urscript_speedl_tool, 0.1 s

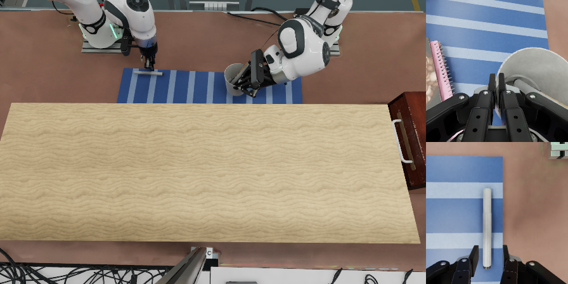R -279 970 698, -11 99 4, 7 -3 100, 35. L 91 886 537, -71 69 11, 1 -14 99, 7. Camera 1034, -1 95 32, 100 1 0

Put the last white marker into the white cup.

speedl(in_tool([-0.004, -0.005, -0.004, -0.05, -0.02, 0.03]), a=5) # right
rq_move(152) # right
speedl(in_tool([0.000, 0.000, 0.000, 0.02, -0.01, 0.03]), a=5) # left
rq_move(254) # left
